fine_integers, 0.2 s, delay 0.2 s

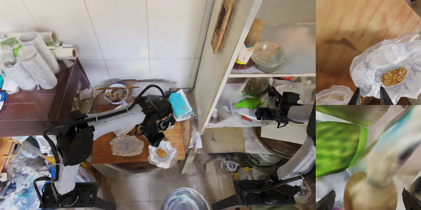R 394 -546 -16, 53 -13 -84, -7 -99 10, 92. L 205 52 68, -16 -13 -98, -80 -57 21, 26. Camera -103 29 842, 55 1 -84, -1 -100 -2
39446,-54563,-1629,29008,-654,8404,9180,20543,5193,6822,26204,-13537,-1292,2582

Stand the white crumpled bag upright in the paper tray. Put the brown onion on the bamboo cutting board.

39902,-54806,-1255,28909,-670,8579,9180,20478,5277,5968,26333,-13555,-1599,2660
